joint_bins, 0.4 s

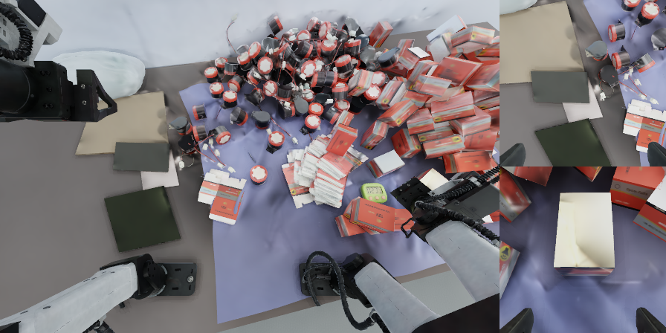R joints -50 70 21 3 2 2, 193 -466 54, 43 -55 -71, -80 -60 -1, 79. L joints 13 76 98 -83 6 11, 278 274 317, 50 0 -87, 0 -100 0, 94. Camera 58 -3 561, 41 0 -91, 0 -100 0

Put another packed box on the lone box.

129 133 129 132 128 128 215 128 128 128 128 128 128 255
